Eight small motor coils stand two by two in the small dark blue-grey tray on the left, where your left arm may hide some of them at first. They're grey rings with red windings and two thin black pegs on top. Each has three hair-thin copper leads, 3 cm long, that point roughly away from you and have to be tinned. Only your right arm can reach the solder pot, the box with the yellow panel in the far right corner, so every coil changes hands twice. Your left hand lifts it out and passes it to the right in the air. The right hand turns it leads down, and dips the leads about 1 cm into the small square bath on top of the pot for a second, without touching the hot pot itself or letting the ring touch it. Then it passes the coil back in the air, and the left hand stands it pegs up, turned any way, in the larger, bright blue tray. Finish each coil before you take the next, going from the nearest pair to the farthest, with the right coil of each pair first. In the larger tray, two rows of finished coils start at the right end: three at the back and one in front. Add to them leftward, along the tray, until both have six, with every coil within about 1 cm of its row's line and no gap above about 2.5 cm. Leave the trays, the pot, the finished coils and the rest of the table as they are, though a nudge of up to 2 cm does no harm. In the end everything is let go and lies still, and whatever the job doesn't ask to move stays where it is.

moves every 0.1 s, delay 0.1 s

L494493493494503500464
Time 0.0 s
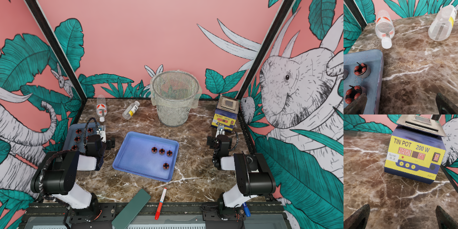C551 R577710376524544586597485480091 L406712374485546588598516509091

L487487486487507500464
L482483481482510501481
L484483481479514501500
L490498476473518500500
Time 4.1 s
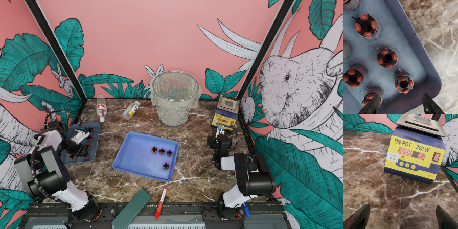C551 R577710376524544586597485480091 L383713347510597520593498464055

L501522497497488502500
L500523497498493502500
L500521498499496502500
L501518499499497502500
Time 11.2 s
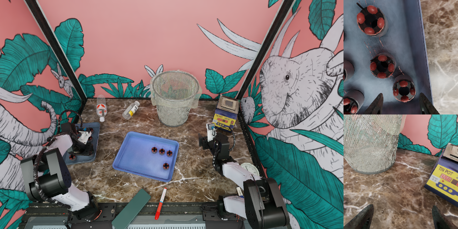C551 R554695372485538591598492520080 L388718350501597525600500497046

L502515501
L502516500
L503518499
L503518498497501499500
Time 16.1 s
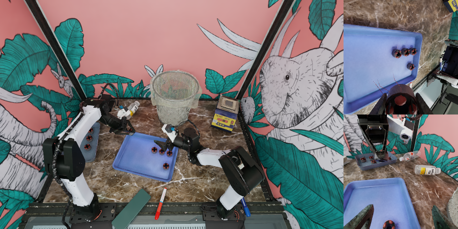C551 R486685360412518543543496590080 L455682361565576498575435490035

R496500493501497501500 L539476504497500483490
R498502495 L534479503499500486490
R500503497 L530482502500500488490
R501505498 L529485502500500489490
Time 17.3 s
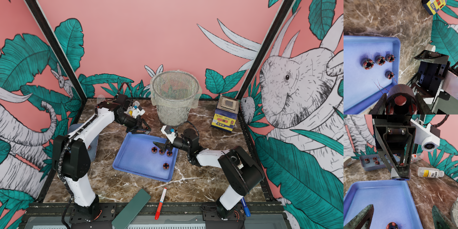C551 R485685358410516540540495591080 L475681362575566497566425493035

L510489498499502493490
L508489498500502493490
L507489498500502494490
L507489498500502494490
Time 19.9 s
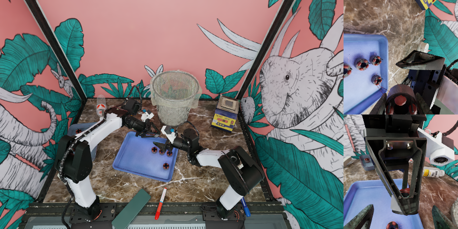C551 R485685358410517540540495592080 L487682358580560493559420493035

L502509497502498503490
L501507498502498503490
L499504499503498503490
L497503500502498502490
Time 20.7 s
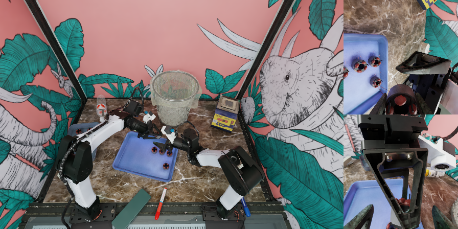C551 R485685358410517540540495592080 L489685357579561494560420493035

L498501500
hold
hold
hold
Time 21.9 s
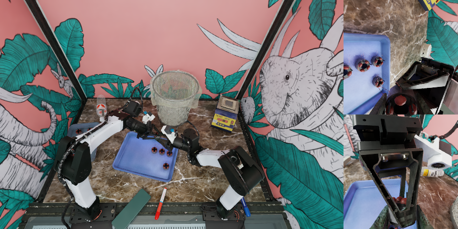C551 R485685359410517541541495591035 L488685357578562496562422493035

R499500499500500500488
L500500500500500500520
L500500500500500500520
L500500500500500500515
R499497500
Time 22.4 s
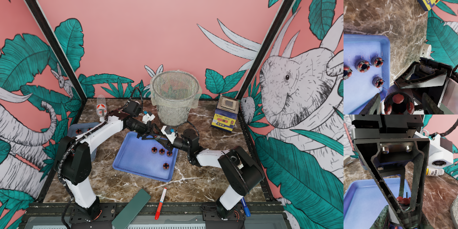C551 R485686358411518541541496591035 L488685357579562496561421492054

R499496500
R499496500
R506502497 L500500499499500500516
R512507495 L500500499499500500516
R521514491 L500501499499500500509
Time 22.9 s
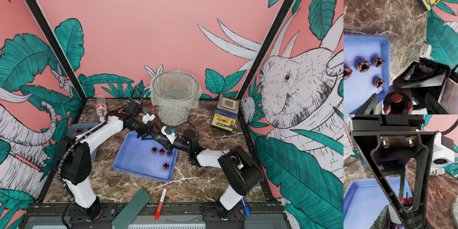C551 R486688358411519541541496591035 L488685357579562496561421492066

R525513491503499502490
R534502496502504506490
R539492499502509510490
R535485501502510511490
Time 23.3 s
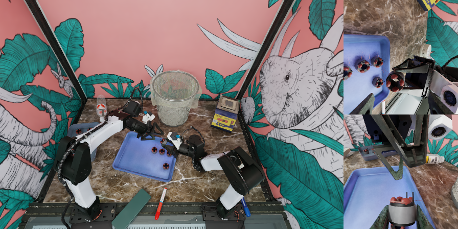C551 R495696355413522543544500590035 L488685357579562496561421492070

R536476506502512513490
R538471511501514514490
R537473512500514513490
R538474513499515513490
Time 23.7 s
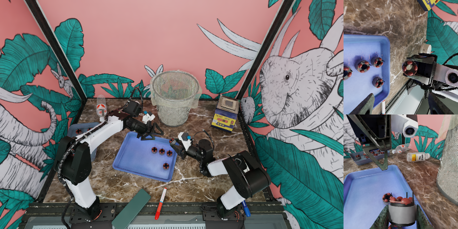C551 R505695355416517552554506584035 L488685357579562496561421492070

R539476513497515513490
R537478513497515512490
R539478515497515512490
R539479516496516512490
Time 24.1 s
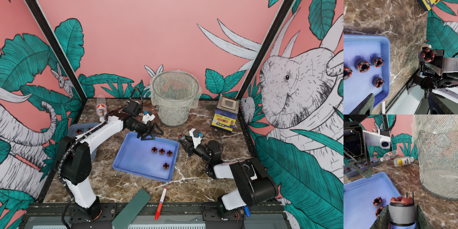C551 R518689360425510566567516573035 L488685357579562496561421492070

R536483515495515511490
R538484516494515511490
R539487517492516511490
R537489517492515510490
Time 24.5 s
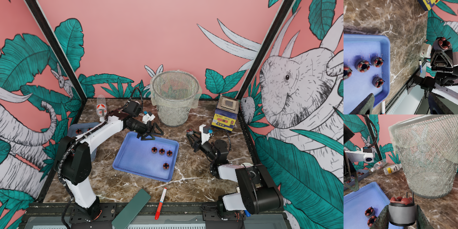C551 R529683364435506576575526561035 L488685357579562496561421492070

R537486520493516511490
R538483523494516512490
R536481524495515511490
R538479525496516511490
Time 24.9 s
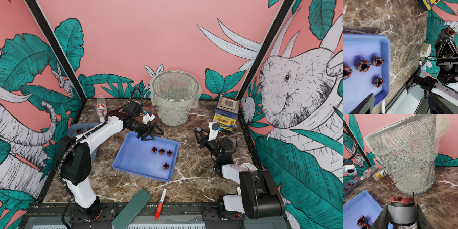C551 R539683369446508584580536548035 L488685357579562496561421492070

R538478526495516511490
R536479524496516510490
R537479526496516511490
R539480526495517511490
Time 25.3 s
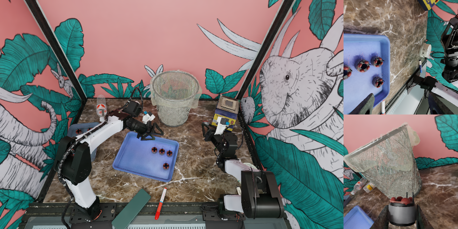C551 R550679377460509591582548531035 L488685357579562496561421493070

R537481525495516510490
R538483528495517510490
R539488529493518511490
R537492528493517510490
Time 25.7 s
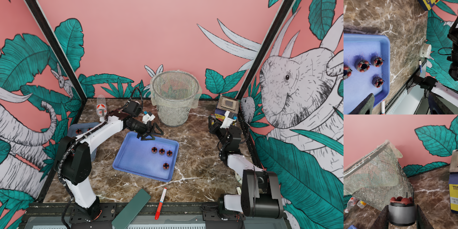C551 R560673384474511596581556516035 L488685357579562496561421493070

R539492529493518511490
R539491531494518511490
R537491529494517510490
R538491530494518510490
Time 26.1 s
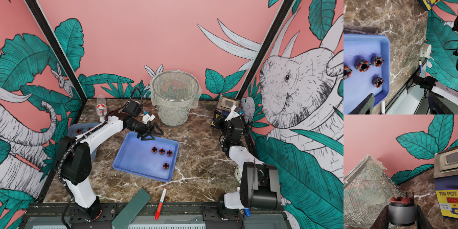C551 R569672393488517598577564499035 L488685357579562496561421493070

R539491531494518510490
R536492529495517510490
R537495530494518510490
R538496531494519511490
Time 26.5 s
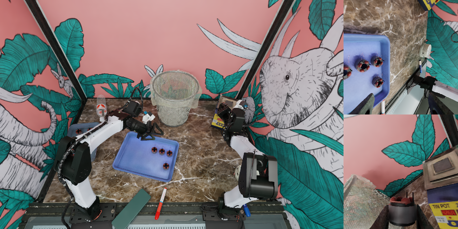C551 R578670402501522597569570483035 L488685357579562496561421493070

R535496530495518509490
R536498531494518510490
R536501532494519510490
R534501530494518509490
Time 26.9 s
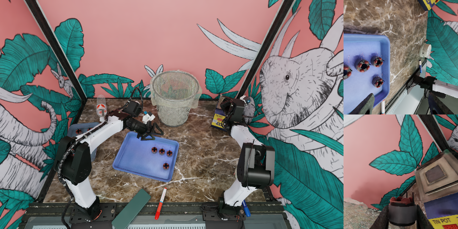C551 R586670412514530595559574468035 L488685357579562496561421493070

R534505530494519510490
R532508528494519510490
R531508527494518509490
R524507517495514506490
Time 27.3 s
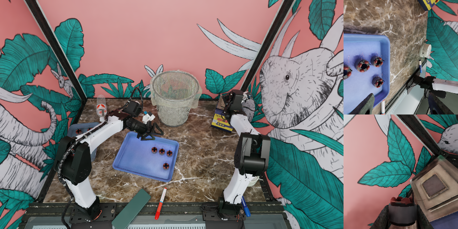C551 R592671422524536590548576457035 L488685357579562496561421493070

R520509512496512505490
R518508510497511505490
R517507513498511504490
R516506512498510504490
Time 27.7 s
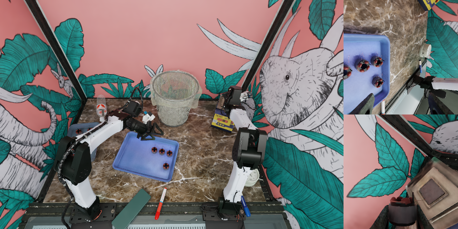C551 R596675428532543585537576447035 L488685357579562496561421493070

R515504509498509503490
R514502507499508502490
R513501507499507502490
R513502508499507502490
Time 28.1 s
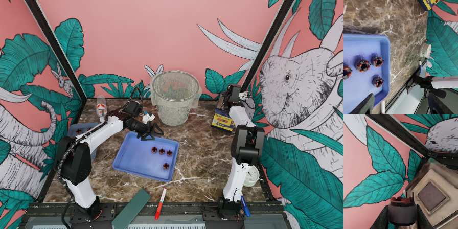C551 R598678431535546581531576443035 L488685357579562496561421493070

R512502508499507502490
R511502506499506501490
R510500503500505500490
R509498502500504499490
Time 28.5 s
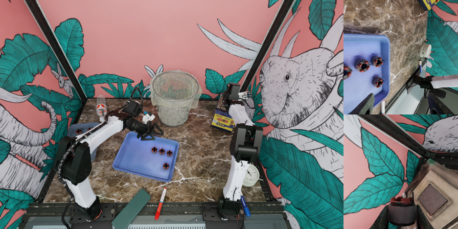C551 R600679433537548579528576441035 L488685357579562496561421493070

R508497502501503499490
R508496502
R507496502
R507496502
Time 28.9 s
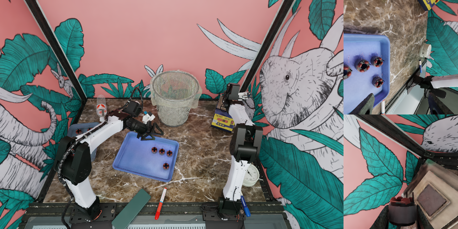C551 R600679433538548579527576440035 L488685357579562496561421493070

R505497501
R503499501
hold
hold
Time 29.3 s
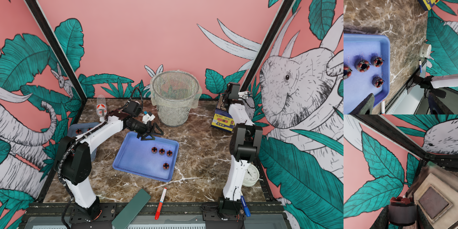C551 R601678433539547579527576441035 L488685357579562496561421493070

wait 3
R499510500
R499519500
R498525500
R498530500
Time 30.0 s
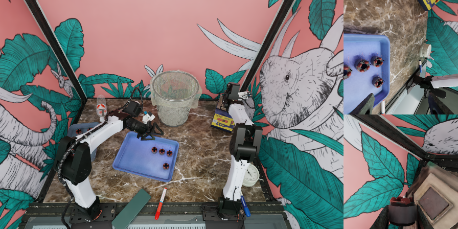C551 R601679434540547579527576441035 L488685357579562496561421493070

R498528500
R499519500
R499513500
R500511500
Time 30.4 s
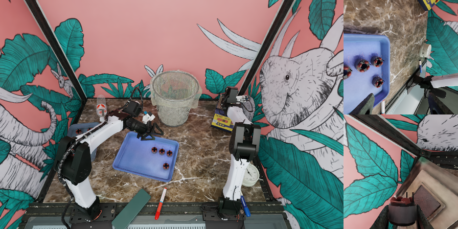C551 R601687433540549578526575440035 L488685357579562496561421493070

R500513499
R499517499
R499518498
R499516499
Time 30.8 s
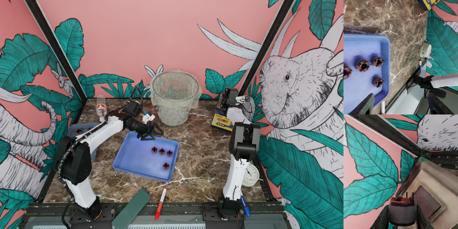C551 R601688434540548579527576441035 L488685357579562496561421493070

R499512498
R499508499
R499508498
R499507498
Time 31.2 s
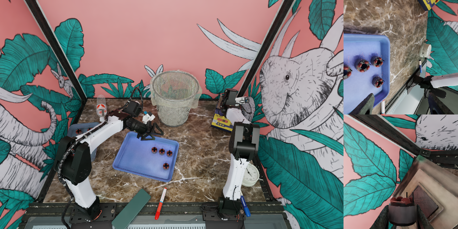C551 R601690434540548578527576441035 L488685357579562496561421493070

R499508498
R499507498
R499503499
hold
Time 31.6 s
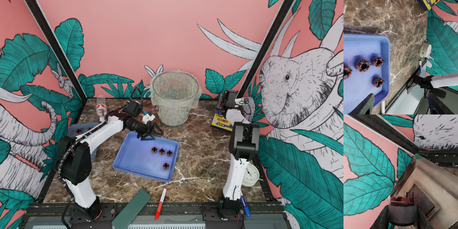C551 R601692433540548578526576440035 L488685357579562496561421493070

hold
hold
hold
hold
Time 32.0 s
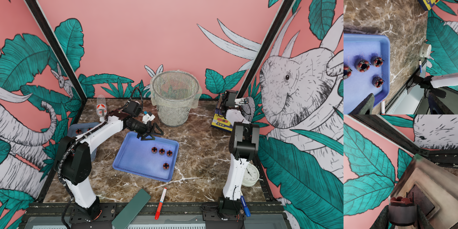C551 R601692433540547579527576441035 L488685357579562496561421493070

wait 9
R500482500
R500464500
R493453486502492496490
R487443473507486492490
R480449461509481489490
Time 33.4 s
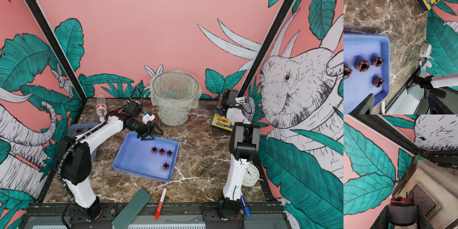C551 R600689431539549578528574439035 L488685357579562496561421493070

R478450463512479488490
R480454476514481488490
R478461478514480488490
R476465475514480488490
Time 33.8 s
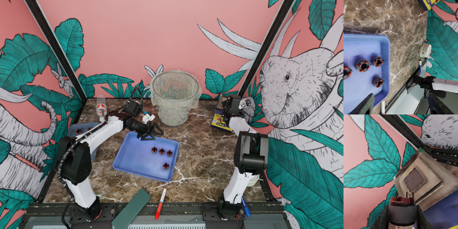C551 R593682418528543586544574448035 L488685357579562496561421493070

R477467476513482489490
R475465476515481488490
R473464476517480487490
R474468477515481488490
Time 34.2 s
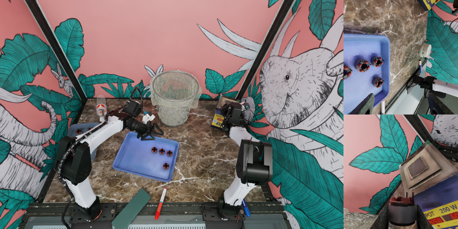C551 R587681408517536592557572461035 L488685357579562496561421493070

R471470476515481488490
R468470476516480488490
R470473477515481489490
R467476477515480488490
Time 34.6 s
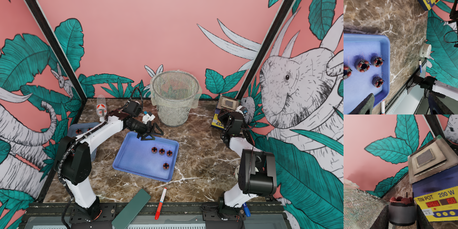C551 R581681400507530595566570473035 L488685357579562496561421493070

R462476477515479488490
R464478478514480488490
R461479477515480488490
R461480476515479488490
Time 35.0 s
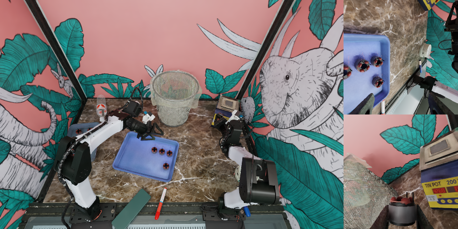C551 R572681391492523597575565491035 L488685357579562496561421493070

R463483477514481489490
R461484477514480488490
R460484477515480488490
R463485479514481489490
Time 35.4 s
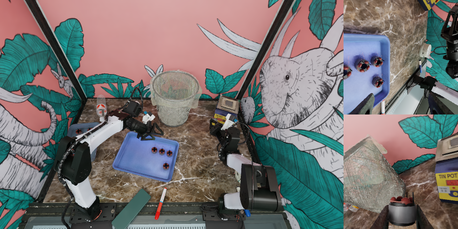C551 R562682383478518596581558508035 L488685357579562496561421493070

R461487478515480489490
R460488478515480488490
R462489478514481489490
R460489478514481489490
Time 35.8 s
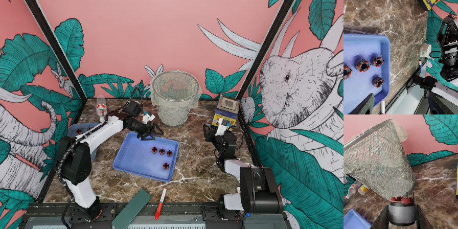C551 R551685376463514592583550525035 L488685357579562496561421493070

R459489478515480489490
R462490480514482490490
R461493480514481490490
R460497480514481489490
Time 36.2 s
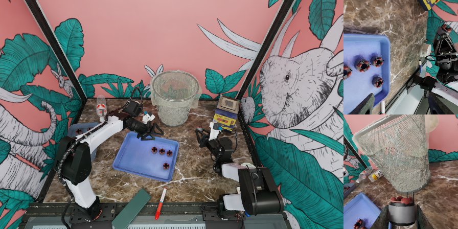C551 R540685370449511585581540543035 L488685357579562496561421493070

R463499482512482490490
R461503482511482490490
R460502482512481489490
R462503483511483490490
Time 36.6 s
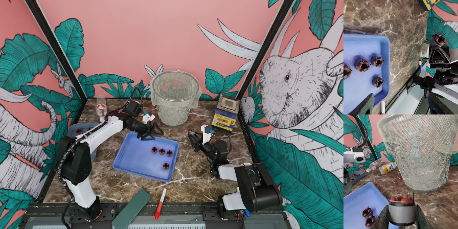C551 R530687365438509578576531557035 L488685357579562496561421493070

R461503483511482490490
R459503485511482490490
R462502487510483491490
R459499490511482491490
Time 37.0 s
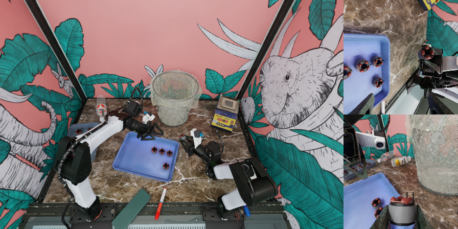C551 R518690360427511567568519570035 L488685357579562496561421493070

R457495493512482491490
R460496494511483492490
R458498495510482491490
R459500497508482490490
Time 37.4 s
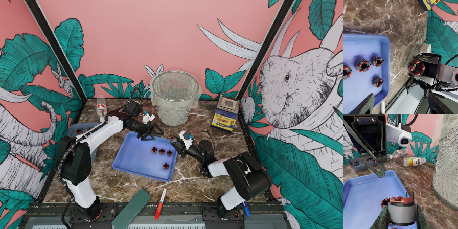C551 R506691356418512556557507582035 L488685357579562496561421493070

R459499498507483490490
R464493501504487493490
R469490503502491495490
R475489505500494497490
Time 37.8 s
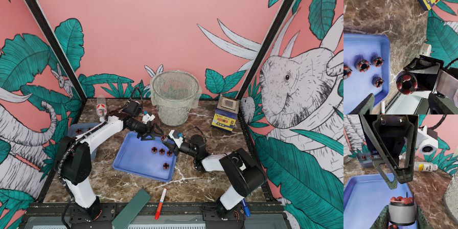C551 R493689356412515545544496590035 L488685357579562496561421493070

R478490506499496498490
R484494506498498498490
R488497506498499498490
R492498505
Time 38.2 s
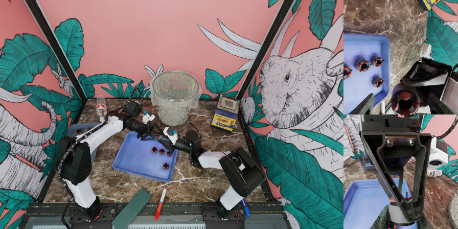C551 R487685357411516542542494591035 L488685357579562496561421493070

R494499504
R495499503
R495498502
R495497502
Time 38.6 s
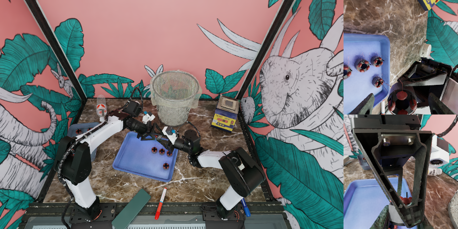C551 R487686358411517543542495590035 L488685357579562496561421493070

R495496502
R496496501
R497498499
R498500498
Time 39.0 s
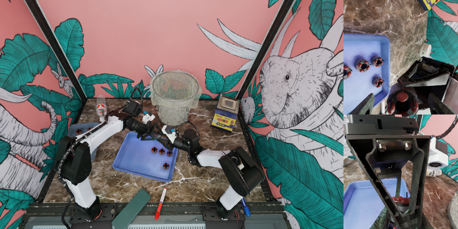C551 R486685359411517543542495590035 L488685357579562496561421493070

R499500498
R499500498
hold
hold
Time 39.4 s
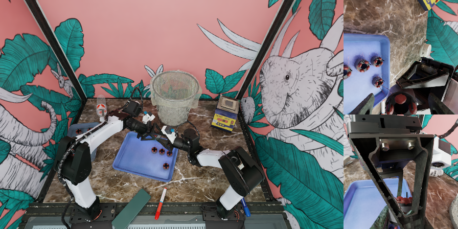C551 R486685358411518541541495591035 L488685357579562496561421493070

hold
hold
L500500500500500500460
L500499500500500500460
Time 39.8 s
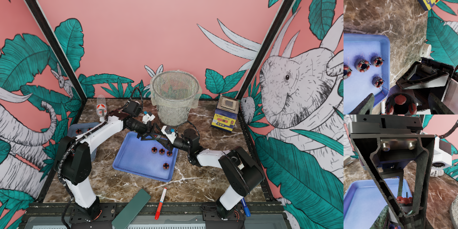C551 R486685358410517541541495591035 L488685357579562496561421493061

L500500500500500500471
L500500500500500500487
L500499500500500500488
L500500500500500500488
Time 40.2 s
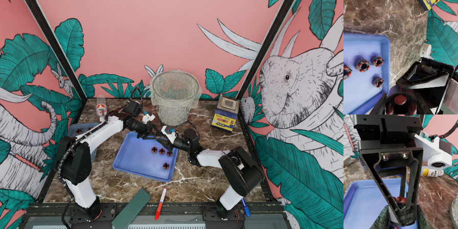C551 R486685358410517541541495591035 L488685357579562496561421493035

R500499500500500500520
R500499500500500500521
R500499501500500500515
hold
